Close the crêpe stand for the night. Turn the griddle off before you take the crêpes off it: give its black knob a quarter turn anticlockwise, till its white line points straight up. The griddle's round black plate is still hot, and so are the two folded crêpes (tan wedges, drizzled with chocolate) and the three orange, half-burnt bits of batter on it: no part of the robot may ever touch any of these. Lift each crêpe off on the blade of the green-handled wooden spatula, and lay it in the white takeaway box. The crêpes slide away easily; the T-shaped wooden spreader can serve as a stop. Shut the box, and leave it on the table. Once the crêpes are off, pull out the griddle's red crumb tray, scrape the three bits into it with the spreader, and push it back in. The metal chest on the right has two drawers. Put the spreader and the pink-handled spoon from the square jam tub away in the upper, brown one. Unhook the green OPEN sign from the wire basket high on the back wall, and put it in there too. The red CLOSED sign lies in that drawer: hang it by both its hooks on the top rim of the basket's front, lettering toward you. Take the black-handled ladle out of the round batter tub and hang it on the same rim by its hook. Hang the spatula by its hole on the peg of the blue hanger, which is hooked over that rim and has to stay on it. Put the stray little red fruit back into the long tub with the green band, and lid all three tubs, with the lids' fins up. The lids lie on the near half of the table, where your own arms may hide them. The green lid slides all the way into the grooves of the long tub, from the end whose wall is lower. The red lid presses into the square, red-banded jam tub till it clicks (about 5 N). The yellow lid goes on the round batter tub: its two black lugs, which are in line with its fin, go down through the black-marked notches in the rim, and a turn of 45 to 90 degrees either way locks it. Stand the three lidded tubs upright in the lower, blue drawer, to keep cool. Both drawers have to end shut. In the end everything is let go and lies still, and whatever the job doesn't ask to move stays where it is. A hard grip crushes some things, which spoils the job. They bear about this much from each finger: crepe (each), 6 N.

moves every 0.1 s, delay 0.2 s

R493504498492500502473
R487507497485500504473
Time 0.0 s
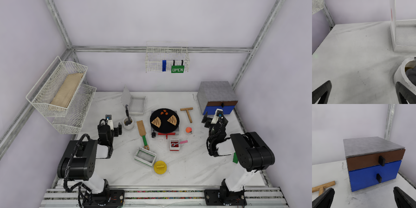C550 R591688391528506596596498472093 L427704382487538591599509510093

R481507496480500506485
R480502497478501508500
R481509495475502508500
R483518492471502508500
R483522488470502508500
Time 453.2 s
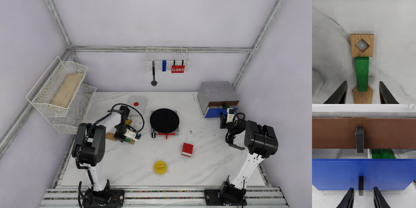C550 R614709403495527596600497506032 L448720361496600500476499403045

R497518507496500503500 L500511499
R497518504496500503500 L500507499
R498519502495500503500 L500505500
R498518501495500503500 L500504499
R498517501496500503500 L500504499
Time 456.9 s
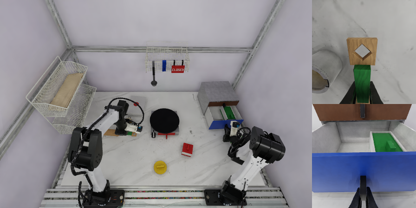C550 R615714378494529595600500506008 L454705365509599510494510401017

R499499473 L533450527517479481490
R498499484 L533449529518479481490
R498499492 L533448530519479480490
R499499494 L534446532520479480490
R499499494 L533444533521478479490
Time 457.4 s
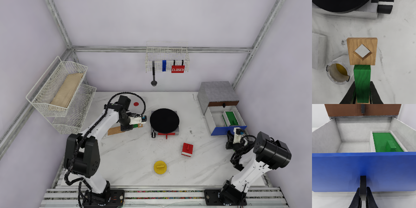C550 R615714370494530595600500507008 L464694370522594526520521404017

R499499494 L533443534522478479490
R498500494 L533442535523478479490
R498499497 L531442535523478479490
R498499499 L529443535523477480490
R499499500 L527443534523476479490
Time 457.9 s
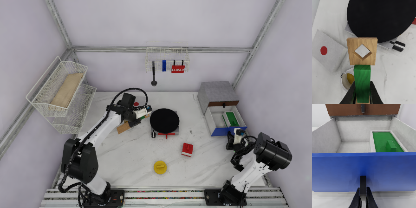C550 R615714368494530595600500507008 L476683378531584545546528416017

L526443534524476479490
L525442533524476478490
L524443533524475478490
L524443533524475478490
L524445533524475478490
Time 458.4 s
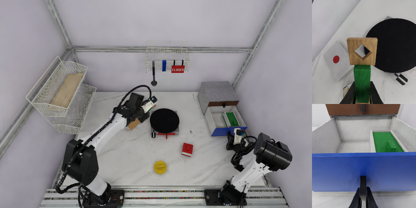C550 R615714368494531595600500507008 L487673385532569565569530434017

L523447534524475477490
L523447535523475477490
L523443534524474476490
L523437534526474475490
L522436532526474474490
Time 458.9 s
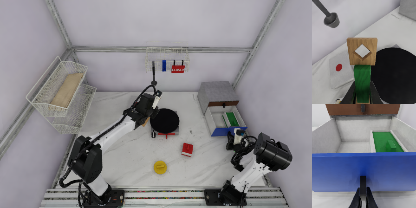C550 R615714368494531595600500507008 L497668393524554581587526457017

L520438531526474474490
L518439529525474474490
L514444530523477476490
L509449529521481479490
L503454526518484482490
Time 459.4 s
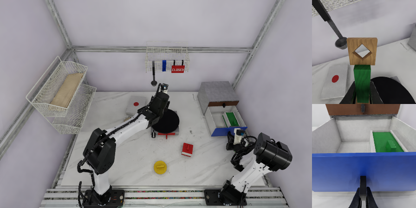C550 R615714368494531595600500507008 L508659403511535593598514483017

L501458520516487485490
L499462517514490487490
L498465515512493489490
L498467514511494490490
L499469513510495491490
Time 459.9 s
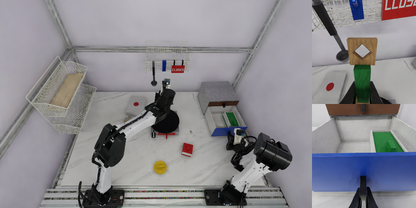C550 R615714368494531595600500507008 L510655410503526596600507495017

L498470513510495491490
L496471513510495492490
L496472512509496492490
L497472510509496492490
L497471507509496492490
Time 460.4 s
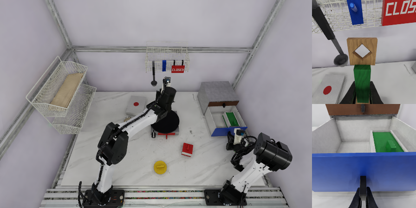C550 R615714368494531595600500507008 L511655413502525597600506496017

L498471505509497492490
L498472504509497492490
L498472504509497493490
L498472504509497493490
L498474503508497493490
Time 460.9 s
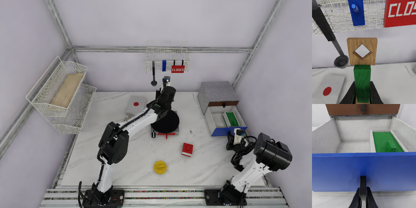C550 R615714368494531595600500507008 L511654414502524597600505497017

L498480503507497494490
L498488502504498496490
L499495501
hold
hold
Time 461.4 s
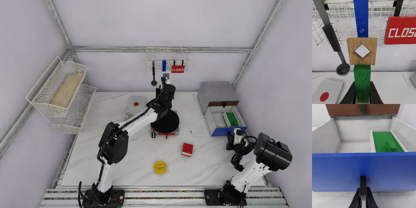C550 R615714368494531595600500507008 L510648415501517599600498500017

hold
hold
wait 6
R499500500500500500520 L500500503
R499500500500500500520 L500500506
R500502500500500498514 L499499509498501501490
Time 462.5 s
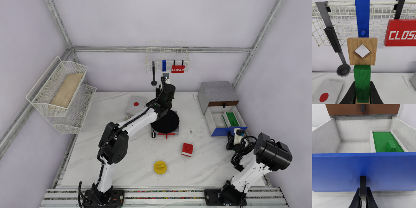C550 R615713368493530595600502506014 L510647416500516599600498500017

R502508498498501497500 L499500510497501501490
R502511497496501497500 L500501509496501502490
R502512497496501497500 L501503508496502502490
R502504490494501498500 L502504508496502502490
R503496482492502499500 L502505508496502501490
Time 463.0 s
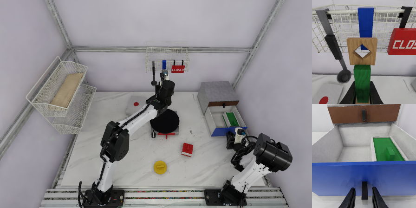C550 R615711369493527596600501508027 L509645420499517599600497501017

R493488477489503500500 L502505506497502501490
R483484477487503500500 L502506502497502501490
R469499478482504504500 L502506500497502501490
R461514478476506507500 L503505499
R460524476473509509500 L502503499
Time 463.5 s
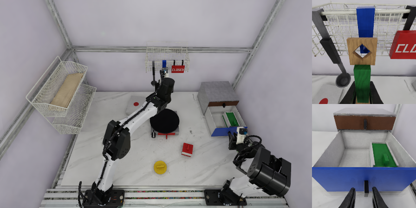C550 R611700363496530595600494506027 L509645422500519598600498500018

R464524475472512509500 L502503499
R469521474472514508507 L501502499
R472517476473515506507 L501501499
R476508479475516504500
R477503480477517502500
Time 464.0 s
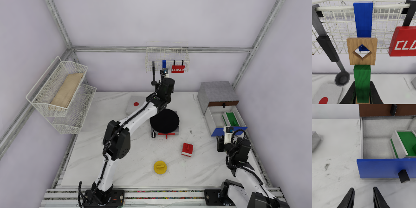C550 R590703357494552585600502506034 L510646422501521598600498499018

R478500479479518502500
R479497479481518501500
R480496480481518500500
R480495481481518499500
R478493482482518499500
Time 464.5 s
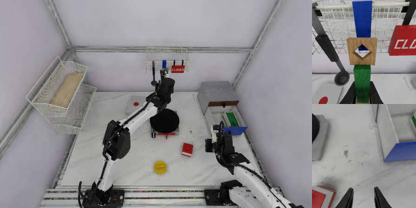C550 R573702351497572569600506499034 L510646422501521598600499499018

R478492481484517499500
R477492481484517499500
R478492481485516499500
R490494486489514498500
R493494486490512498500
